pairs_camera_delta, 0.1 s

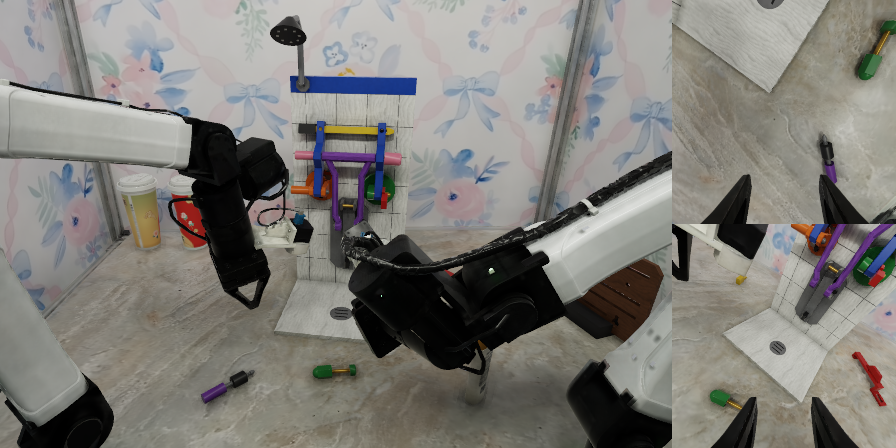R 52 100 572, -29 -4 96, 84 -49 24, 39. L -135 100 640, 8 79 60, 44 52 -74, 49. Camera 484, 1 -92 -40

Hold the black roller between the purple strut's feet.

R: position x=+8 y=-3 z=+4 rotation rx=+2.2 ry=+2.2 rz=+2.8 grip=+1 | L: position x=-7 y=+34 z=-15 rotation rx=-7.4 ry=-7.1 rz=-1.0 grip=+1
